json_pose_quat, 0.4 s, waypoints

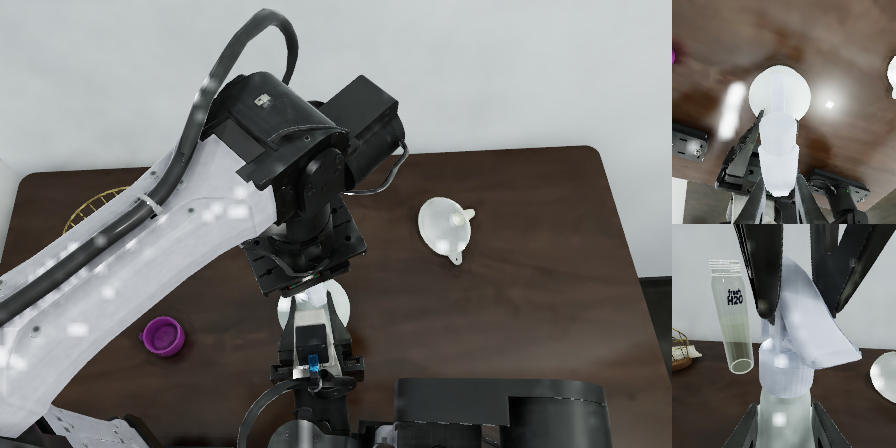R 187 39 111, 99 11 -4, 11 -99 2, 36. L 190 36 196, -3 -3 -100, 43 -90 2, 20. Camera 3 1 720, 43 2 -90, 1 -100 -1
{"right": {"position": [0.187, 0.039, 0.111], "rotation": [0.032, -0.721, -0.047, -0.691], "gripper": 0.036}, "left": {"position": [0.190, 0.036, 0.196], "rotation": [0.014, 0.976, 0.218, -0.017], "gripper": 0.020}}

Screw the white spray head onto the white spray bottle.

{"right": {"gripper": 0.025}, "left": {"position": [0.196, 0.040, 0.193], "rotation": [0.000, 0.857, 0.515, -0.007], "gripper": 0.009}}
